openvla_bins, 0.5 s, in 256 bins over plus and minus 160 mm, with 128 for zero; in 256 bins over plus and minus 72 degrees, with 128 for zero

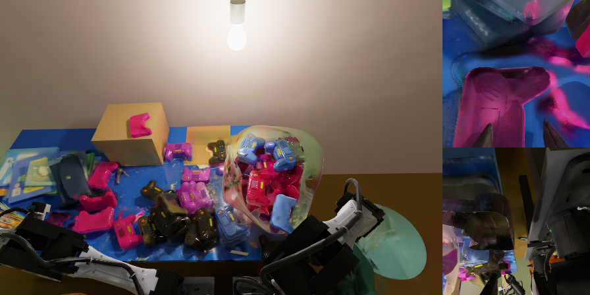R 201 302 674, -53 59 61, -3 71 -71, 30. L -575 286 817, 10 -1 99, 99 3 -10, 45. Camera 817, -3 -64 -77

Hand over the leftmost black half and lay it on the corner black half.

118 87 115 154 128 87 82 128 128 128 128 128 128 127
